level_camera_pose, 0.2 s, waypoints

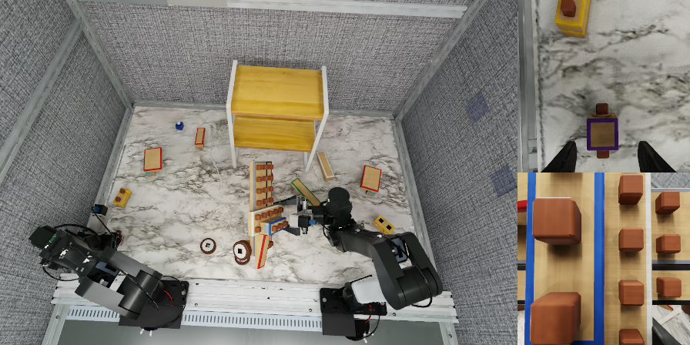R 71 821 304, -100 9 4, -1 -52 85, 63. L -447 908 256, 6 87 48, 99 -2 -10, 52. Camera 981, 2 88 48, 100 -2 0
R518705326400509504499448585063 L388727314506587548599498490052

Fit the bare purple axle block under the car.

R518705326400509504499448586022 L388732316505587550600500490053
